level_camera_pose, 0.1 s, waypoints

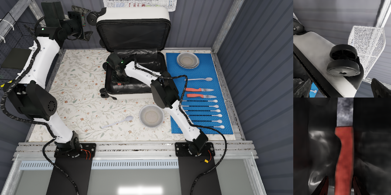R -164 780 589, -27 91 32, 96 25 10, 39. L -267 445 687, 40 33 85, 10 -94 32, 93. Camera 827, 1 86 52, 100 -1 0
R459695397473591532596525510039 L433611422540533585510406532093

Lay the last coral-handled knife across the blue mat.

R459696397473591531596524510000 L433611422541533585510406532093
